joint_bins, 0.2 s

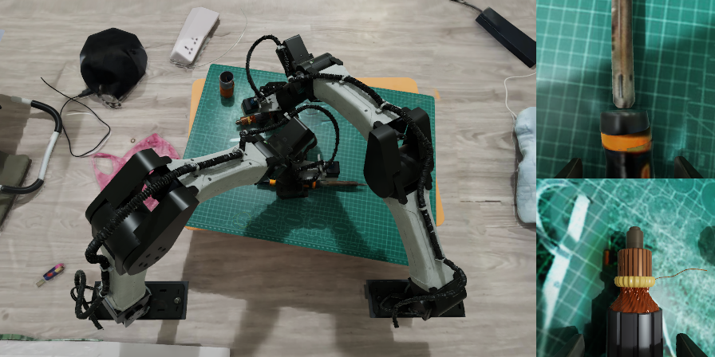R joints 28 150 128 -49 -29 -80, 467 30 30, 3 56 -83, 91 32 25, 61. L joints -47 121 77 -24 20 41, 273 -70 24, -1 -50 -86, -100 3 -1, 61. Camera 49 29 729, 32 -1 -95, -1 -100 1

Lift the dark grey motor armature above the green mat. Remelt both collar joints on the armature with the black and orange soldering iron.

128 129 129 127 128 128 162 128 128 128 129 128 128 162
